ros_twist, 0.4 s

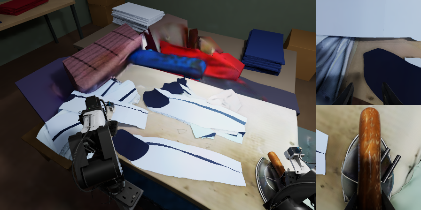R 315 -353 90, 36 20 -91, 48 -88 -1, 31. L 180 382 72, 39 15 -91, 36 -93 1, 45. Camera -157 -62 775, 61 34 -72, 49 -87 0

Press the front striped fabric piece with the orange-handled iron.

right_twist: {linear: {x: 0.003, y: 0.001, z: 0.003}, angular: {x: 0.00, y: -0.03, z: -0.02}}
right_gripper: {position: 0.071}
left_twist: {linear: {x: 0.000, y: 0.000, z: 0.000}, angular: {x: 0.00, y: 0.00, z: 0.00}}
left_gripper: {position: 0.044}
